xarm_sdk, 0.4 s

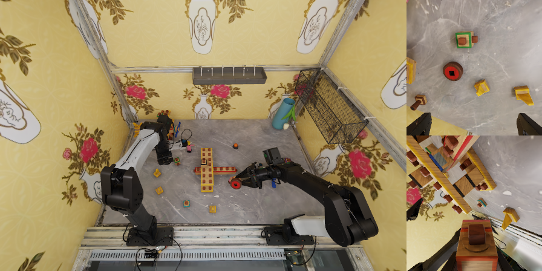R 214 -105 135, 2 86 -50, -58 -40 -71, 31. L 330 257 177, 18 5 -98, -93 -31 -18, 83. Camera -141 58 882, 65 1 -76, 0 -100 -2
right.set_servo_cartesian([214.2, -104.6, 134.7, -125.3, 29.3, -20.4])
right.set_gripper_position(294)
left.set_servo_cartesian([329.8, 256.6, 176.8, -169.5, -0.3, -71.8])
left.set_gripper_position(802)

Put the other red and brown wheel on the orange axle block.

right.set_servo_cartesian([214.0, -104.4, 134.9, -125.2, 29.3, -20.4])
right.set_gripper_position(0)
left.set_servo_cartesian([359.9, 300.1, 125.5, -182.4, -17.3, -79.9])
